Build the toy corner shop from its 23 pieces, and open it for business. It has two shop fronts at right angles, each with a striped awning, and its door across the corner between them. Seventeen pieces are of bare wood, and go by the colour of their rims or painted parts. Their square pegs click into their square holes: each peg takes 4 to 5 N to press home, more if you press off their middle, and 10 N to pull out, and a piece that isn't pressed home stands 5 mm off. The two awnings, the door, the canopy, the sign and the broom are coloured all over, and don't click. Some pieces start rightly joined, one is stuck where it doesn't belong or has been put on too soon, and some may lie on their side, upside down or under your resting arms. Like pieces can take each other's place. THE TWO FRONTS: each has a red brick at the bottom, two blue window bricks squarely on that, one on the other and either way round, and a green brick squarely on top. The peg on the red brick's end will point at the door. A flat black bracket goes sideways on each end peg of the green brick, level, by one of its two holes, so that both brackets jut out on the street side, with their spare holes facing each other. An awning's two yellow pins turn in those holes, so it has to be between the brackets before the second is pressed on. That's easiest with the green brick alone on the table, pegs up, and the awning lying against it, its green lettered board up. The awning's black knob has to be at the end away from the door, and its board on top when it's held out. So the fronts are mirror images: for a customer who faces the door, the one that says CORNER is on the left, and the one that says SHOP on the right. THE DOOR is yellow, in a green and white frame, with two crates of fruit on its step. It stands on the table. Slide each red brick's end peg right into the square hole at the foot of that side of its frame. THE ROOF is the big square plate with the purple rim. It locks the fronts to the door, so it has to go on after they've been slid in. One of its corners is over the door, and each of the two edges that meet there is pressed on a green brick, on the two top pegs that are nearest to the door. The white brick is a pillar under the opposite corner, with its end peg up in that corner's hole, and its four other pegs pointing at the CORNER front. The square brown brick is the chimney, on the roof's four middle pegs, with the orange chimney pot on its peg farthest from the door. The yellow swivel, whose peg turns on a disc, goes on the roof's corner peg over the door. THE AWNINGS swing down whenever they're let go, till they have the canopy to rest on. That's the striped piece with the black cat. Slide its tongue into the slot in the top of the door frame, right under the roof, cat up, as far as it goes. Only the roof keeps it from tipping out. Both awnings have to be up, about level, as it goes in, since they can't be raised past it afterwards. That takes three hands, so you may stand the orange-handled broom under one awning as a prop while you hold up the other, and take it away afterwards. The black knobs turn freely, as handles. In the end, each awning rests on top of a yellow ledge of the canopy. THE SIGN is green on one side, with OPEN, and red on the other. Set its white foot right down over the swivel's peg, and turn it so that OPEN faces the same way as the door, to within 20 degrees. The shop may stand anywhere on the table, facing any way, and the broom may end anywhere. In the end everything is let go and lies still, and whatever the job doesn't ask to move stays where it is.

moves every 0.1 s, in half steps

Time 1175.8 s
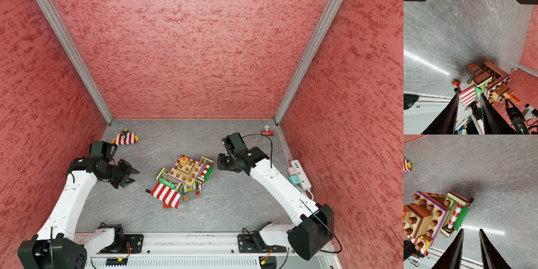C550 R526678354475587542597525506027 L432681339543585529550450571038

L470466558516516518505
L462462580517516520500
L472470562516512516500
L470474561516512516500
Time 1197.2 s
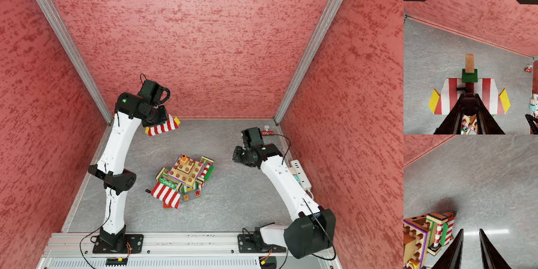C550 R545678362486587548595525482027 L455647383504586550596483521020

L514480462527498483490
L537438518551498473490
L548430555554496472490
L544450563541496479490
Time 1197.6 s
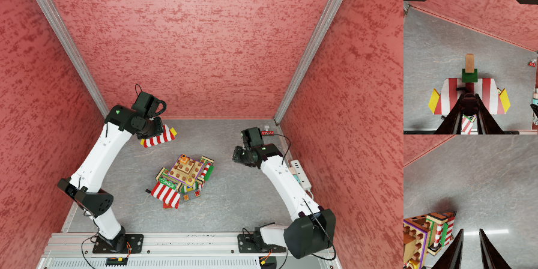C550 R545678362486587548595525482027 L454647374506584553596480521019

L538458558534498484490
L533458554531498484490
L532460550530500486490
L531460547528500485490
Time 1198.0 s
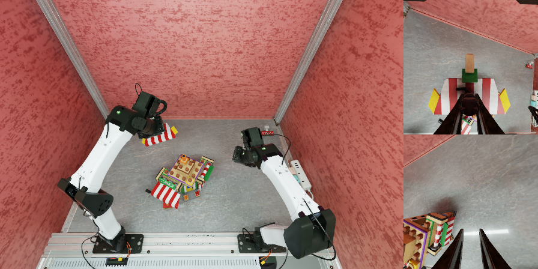C550 R545678362486587548595525482027 L455647376507583555595478521019

L530462546527500486490
L531462544527500486490
L531462544527500486490
L531462544527500486490
L531462544527500486490
L531462544527500486490
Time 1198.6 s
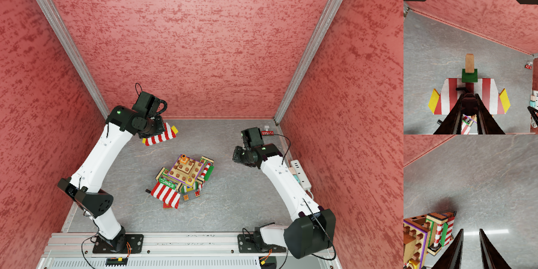C550 R545678362486587548595525482027 L456646376507582556595477521020

L528464541526500488490
L523466538523500488490
L517470533519500490490
L514472530518500491490
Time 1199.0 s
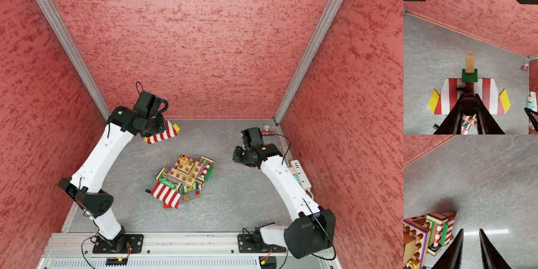C550 R545678362486587548595525482027 L457646378508580559595475520019

L515474528518500491490
L515474528518500491490
L514474527518500491490
L514472527518500491490
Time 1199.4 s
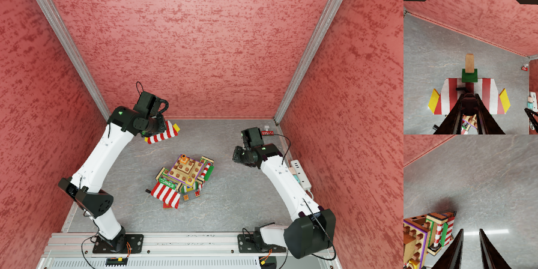C550 R545678362486587548595525482027 L457646378508580559595475520020

L512470526518500491490
L514470524518500491490
L514470524516500490490
L514470524516500490490
L514470524516500490490
L500500500500500500490
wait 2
L503494505
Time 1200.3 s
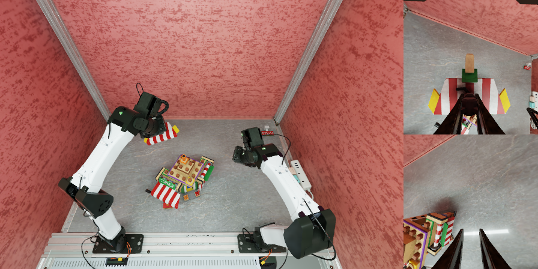C550 R545678362486587548595525482027 L456647377507582557595477521019

L505492509505500497490
L505492509505500497490
L510484516509500495490
L515470528518500491490
L519462534523500488490
L519462534522500489490
L515468528518500491490
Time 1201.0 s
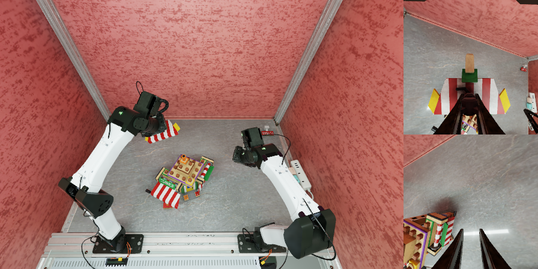C550 R545678362486587548595525482027 L457645379509580560595474520020

L512474520514500493490
L510474519514500493490
L510474519514500493490
L510474519514500493490
L510476519514500493490
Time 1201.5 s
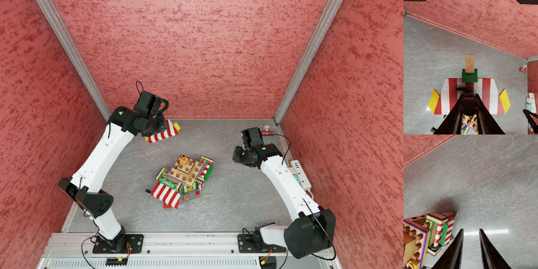C550 R545678362486587548595525482027 L458645379509579561594474520019

L509476518512500495490
L508478515511500493490
L507482511509500495490
L507482511508500496490
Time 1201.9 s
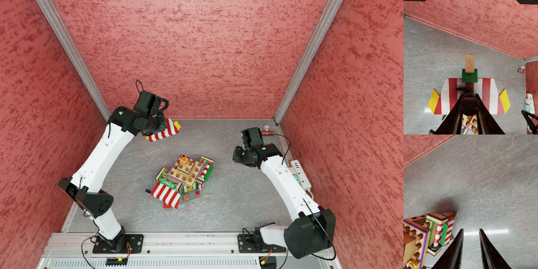C550 R545678362486587548595525482027 L458644380510578562594473520020

L507482511508502496490
L505484509508500496490
L505484509508500496490
L505484509508500496490
L505484509508502496490
L505484509508502496490
L505486507505500497490
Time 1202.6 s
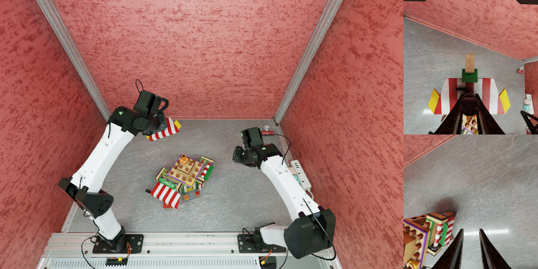C550 R545678362486587548595525482027 L458644381510577563594472520019

L503488505505500497490
L503488505
L503488505
L503488505
L503488505
L503488505
L503488505
L503490503
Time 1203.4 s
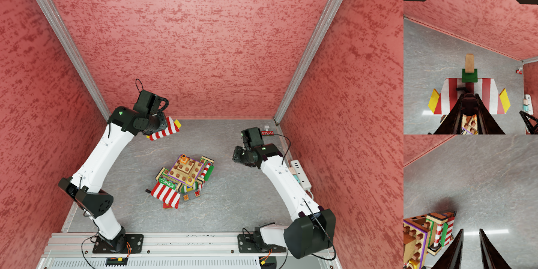C550 R545678362486587548595525482027 L459643381510576564594471519019

L502492501
L502492501
L500494500
L500494500
L500494500
L500494500
L500494500
L500494500
L500496500
L500494500
L500496500
L500496500
hold
L500496500
L527492486501500496490
L554488472501502490490
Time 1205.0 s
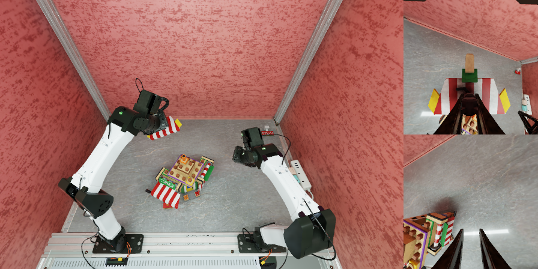C550 R545678362486587548595525482027 L461642381512575565593470518020

L554488472501502490490
L557494466499498489490
L555498462496496489490
L561498457497494487490
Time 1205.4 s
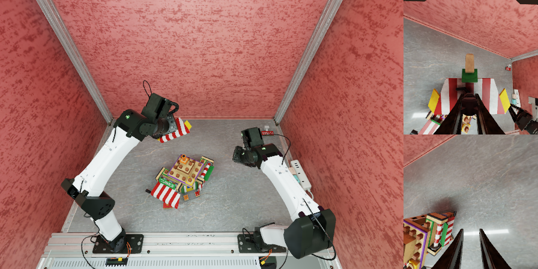C550 R545678362486587548595525482027 L472640375518573566592463515020

L547498466498496490490
L544504463495494491490
L546504460495492491490
L554504451493494489490
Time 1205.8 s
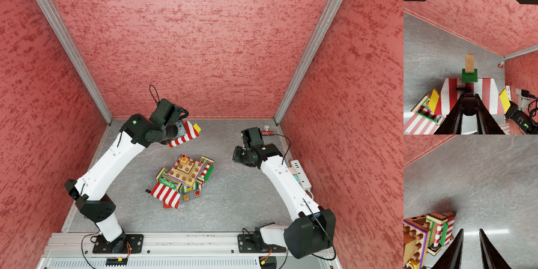C550 R545678362486587548595525482027 L482638368524572566589457515020

L543508461494496492490
L539514460492494494490
L540520455491494495490
L548522446491494495490
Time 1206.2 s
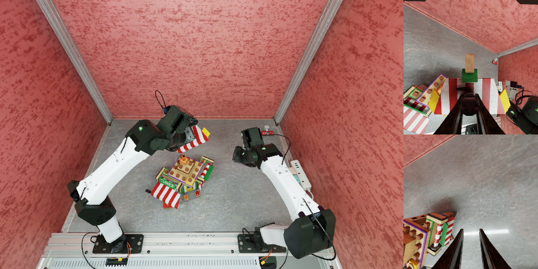C550 R545678362486587548595525482027 L491637361529571565586451515020

L537522455491496498490
L534524456491494498490
L534526453490494499490
L542528444488494498490
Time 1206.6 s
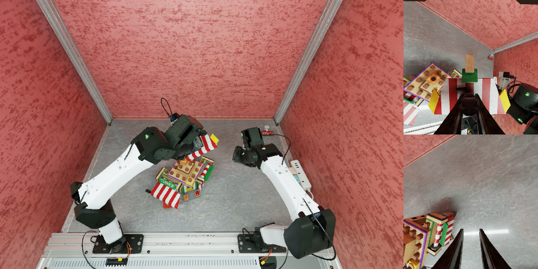C550 R545678362486587548595525482027 L499637352533570563583447516019

L533528454490496499490
L531530453490494499490
L532534452492494501490
L538536438489494501490
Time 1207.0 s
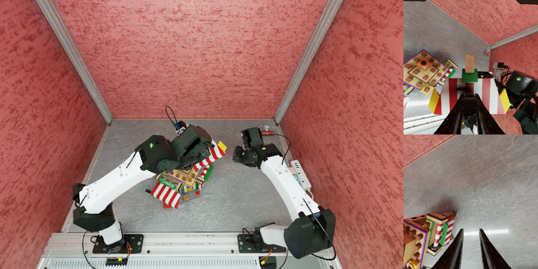C550 R545678362486587548595525482027 L505636342538569561580442516019

L530538452491496505490
L527542452491496505490
L527542449491494505490
L532544436491494505490
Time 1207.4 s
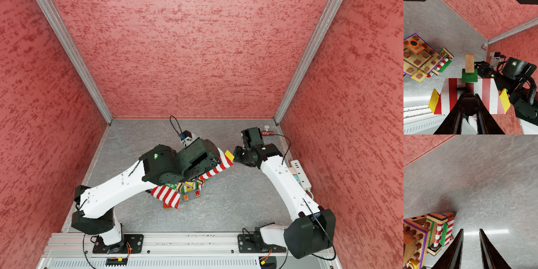C550 R545678362486587548595525482027 L511637332542569559577438517019

L525546448492496506490
L521548450491496508490
L519550446492494509490
L522548435494494508490
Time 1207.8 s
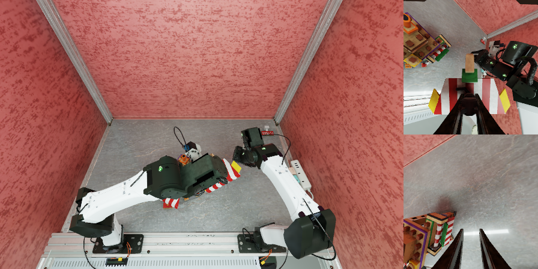C550 R545678362486587548595525482027 L516638321546569556574436518019

L518550447494496511490
L514558449494494513490
L508566447497492516490
L510572435497492519490
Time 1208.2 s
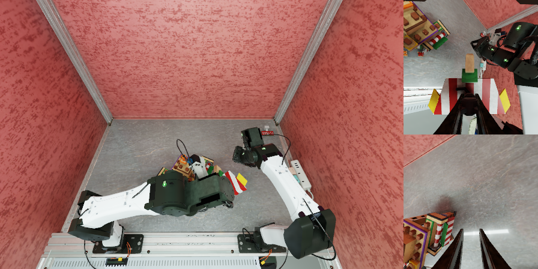C550 R545678362486587548595525482027 L519640310548569554573434520019

L507568448497496519490
L498578459501494524490
L488592467504492529490
L485602459507494535490
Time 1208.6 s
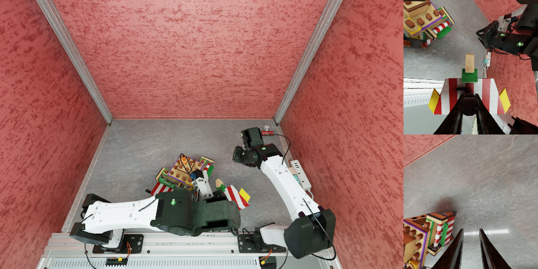C550 R545678362486587548595525482027 L521647301545572553576438520020

L488586467507496532490
L482592475509496536490
L472598484511494540490
L464612481514494546490
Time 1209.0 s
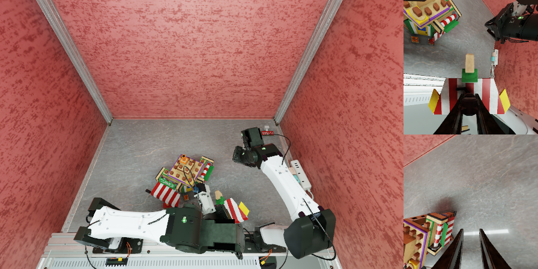C550 R545678362486587548595525482027 L520657295538575554581445519020

L469592487512496539490
L464594493515496541490
L455594504517494545490
L455588510518492544490
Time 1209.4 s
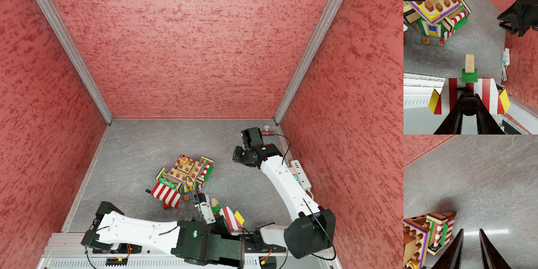C550 R545678362486587548595525482027 L517667292528577557587454518019

L450596513519492549490
L445600519519492552490
L437600526519494555490
L433598527518494557490
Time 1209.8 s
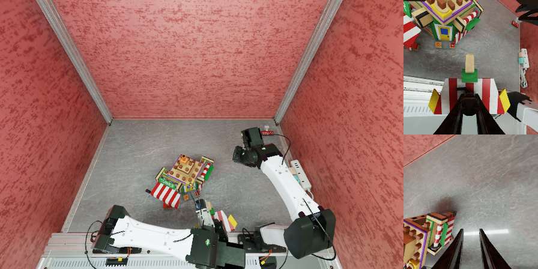C550 R545678362486587548595525482027 L513680293514577562593468519019

L434588529518494554490
L436578530518494554490
L440570538517492551490
L441564549516488550490
